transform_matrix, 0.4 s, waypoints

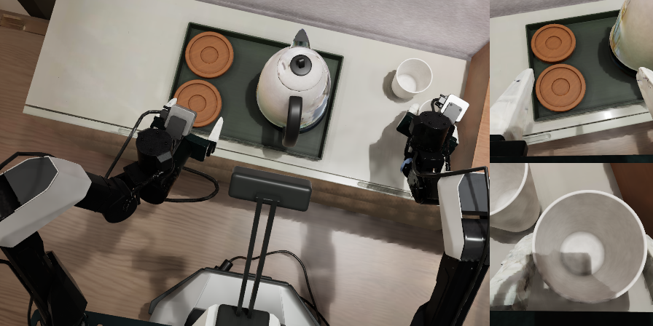R 487 -331 344, 71 -28 -65, -37 -93 1, 82. L 378 148 489, 84 -20 -50, -23 -97 -1, 90. Camera 129 13 1596, 16 3 -99, 17 -99 0
right matrix: 0.607 -0.366 0.705 0.487 -0.234 -0.931 -0.282 -0.331 0.759 0.006 -0.651 0.344; gripper: 0.082
left matrix: 0.489 -0.235 0.840 0.378 -0.123 -0.972 -0.200 0.148 0.864 -0.006 -0.504 0.489; gripper: 0.090

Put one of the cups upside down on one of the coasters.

right matrix: 0.603 -0.367 0.708 0.488 -0.232 -0.930 -0.284 -0.331 0.763 0.007 -0.646 0.346; gripper: 0.033
left matrix: 0.488 -0.238 0.839 0.377 -0.121 -0.971 -0.205 0.149 0.864 -0.002 -0.503 0.490
